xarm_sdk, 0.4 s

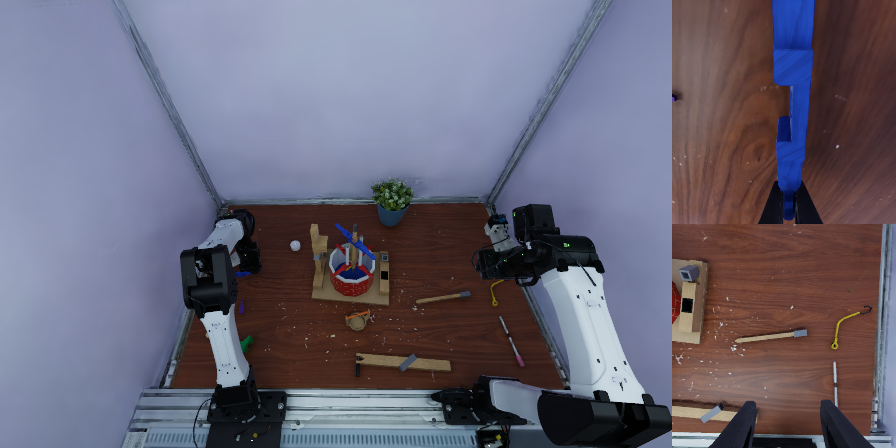R 266 -314 267, 40 1 -91, 1 -100 0, 49. L 398 359 37, -4 -1 -100, 96 29 -4, 10. Camera -104 50 895, 64 3 -77, 1 -100 -3
right.set_servo_cartesian([265.7, -314.4, 267.3, -179.9, -23.8, 0.7])
right.set_gripper_position(442)
left.set_servo_cartesian([398.0, 358.8, 36.9, -177.7, -0.3, 106.6])
left.set_gripper_position(92)

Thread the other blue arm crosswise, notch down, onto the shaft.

right.set_servo_cartesian([265.5, -314.4, 267.2, -179.9, -23.7, 0.7])
right.set_gripper_position(454)
left.set_servo_cartesian([401.8, 359.2, 50.2, -179.7, 0.3, 107.1])
left.set_gripper_position(0)
